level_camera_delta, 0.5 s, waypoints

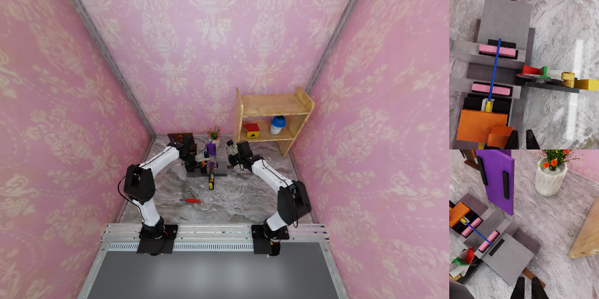R 37 712 501, -47 67 57, 79 2 61, 8. L -151 770 465, 49 87 5, 17 -4 -98, 9. Camera 898, 0 79 62, 100 0 0

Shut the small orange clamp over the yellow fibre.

R459487572504516501499 L492473484502499502501
